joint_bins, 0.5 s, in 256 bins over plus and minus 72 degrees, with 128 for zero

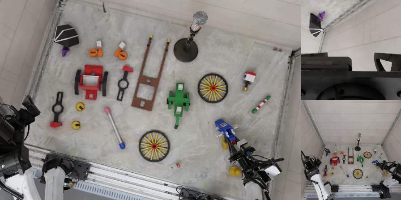R joints -41 93 30 -2 -68 -64, 295 -355 73, 72 60 -34, -64 77 0, 23. L joints 37 46 53 -44 1 -10, 217 465 267, 65 47 -60, -66 74 -14, 90. Camera 236 -15 1139, 13 3 -99, 24 -97 0

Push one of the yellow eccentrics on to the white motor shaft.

128 128 128 127 128 127 64 128 128 128 128 128 128 255
